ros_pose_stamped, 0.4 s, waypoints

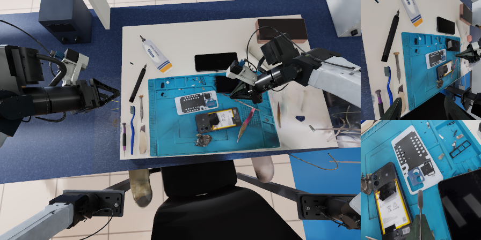R 374 -83 49, -13 66 -74, 91 -21 -35, 4. L 321 300 180, 36 -60 -72, 0 -77 64, 56. Camera 160 100 608, 22 1 -98, 1 -100 -1
right_pose: {position: {x: 0.3741, y: -0.0833, z: 0.0491}, orientation: {x: -0.765, y: -0.534, z: -0.143, w: 0.331}}
right_gripper: {position: 0.0038}
left_pose: {position: {x: 0.3214, y: 0.2995, z: 0.1800}, orientation: {x: 0.924, y: 0.064, z: 0.170, w: 0.337}}
left_gripper: {position: 0.0564}

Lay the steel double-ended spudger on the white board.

right_pose: {position: {x: 0.3612, y: -0.0795, z: 0.0985}, orientation: {x: -0.782, y: -0.378, z: -0.153, w: 0.471}}
right_gripper: {position: 0.0000}
left_pose: {position: {x: 0.3205, y: 0.2618, z: 0.1742}, orientation: {x: 0.916, y: 0.070, z: 0.168, w: 0.356}}
left_gripper: {position: 0.0573}
